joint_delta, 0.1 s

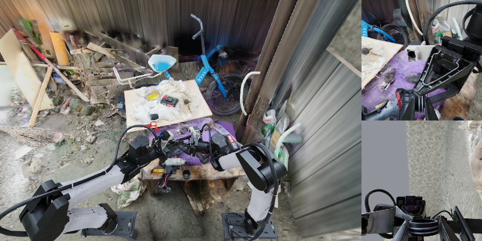R joints 28 107 41 72 -54 96, 307 12 198, 13 99 7, 0 7 -100, 34. L joints -38 72 37 18 13 8, 294 33 211, 60 -75 -29, -79 -61 -7, 11. Camera -120 -12 852, 66 2 -75, 2 -100 -1

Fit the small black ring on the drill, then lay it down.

R499501500504490499491 L500500500500500500495
